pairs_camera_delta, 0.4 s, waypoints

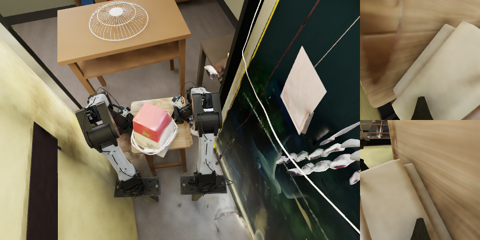R -54 14 973, -78 49 38, 56 27 79, 0. L -211 56 935, 67 48 57, 73 -56 -38, 0. Camera 913, -1 -46 -89

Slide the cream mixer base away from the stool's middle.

R: position x=+5 y=-2 z=-4 rotation rx=-0.6 ry=+0.1 rz=-0.6 | L: position x=-10 y=-2 z=-4 rotation rx=-0.5 ry=-0.2 rz=-0.5
